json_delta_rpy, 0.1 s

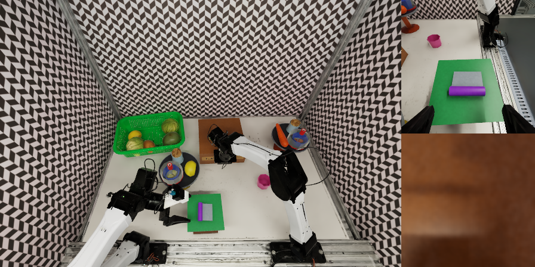R 390 -45 58, 26 1 -97, 3 -100 0, 20. L 119 118 192, -1 -87 -49, -100 1 0, 81. Camera -111 55 892, 63 1 -77, 0 -100 -2

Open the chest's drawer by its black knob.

{"right": {"position": {"x": -13.3, "y": -0.8, "z": 0.0}, "grip": 0.00}}
